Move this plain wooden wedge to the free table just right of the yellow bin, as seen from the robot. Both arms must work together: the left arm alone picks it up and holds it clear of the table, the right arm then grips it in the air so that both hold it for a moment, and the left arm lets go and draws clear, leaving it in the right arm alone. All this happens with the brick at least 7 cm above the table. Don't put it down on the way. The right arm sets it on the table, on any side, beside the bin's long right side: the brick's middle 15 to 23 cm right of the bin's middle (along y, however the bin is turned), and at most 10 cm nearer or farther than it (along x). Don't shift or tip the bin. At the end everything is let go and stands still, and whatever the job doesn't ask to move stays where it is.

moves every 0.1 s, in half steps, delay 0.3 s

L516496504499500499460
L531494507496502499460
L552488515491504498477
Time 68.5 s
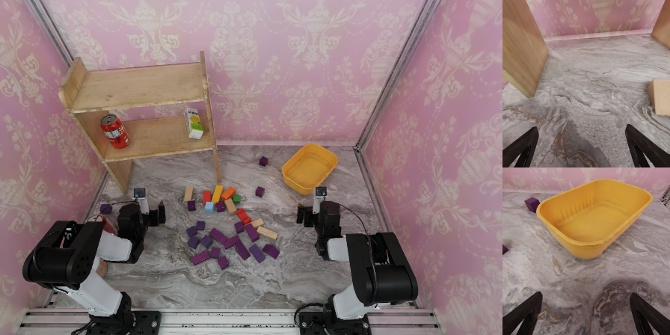C551 R558709376498549587600499503095 L406709377488541590599509509095

L566476525490504496500
L571470532490502493500
L571478529485500492500
L562492524481500494500
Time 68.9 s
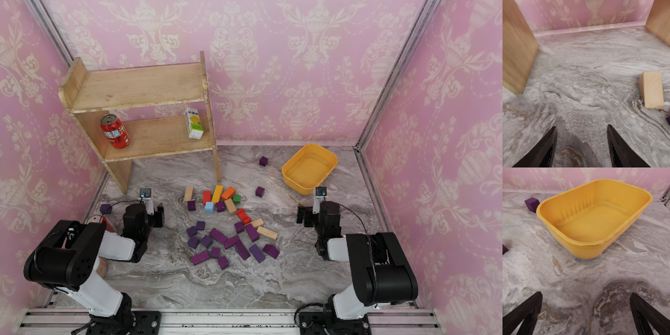C551 R558709376498549587600499503095 L413710378493546589599509503054

L556500521478500494500
L545506519477500495500
L540512518477500495500
L533520514474502496500
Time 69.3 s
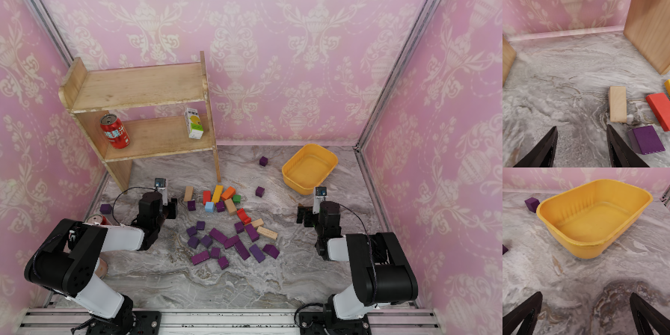C551 R558709376498549587600499503095 L426707383498551586600506498054

L532520513474504496500
L529518513476506494500
L530516514477508493500
L530518511477508493500
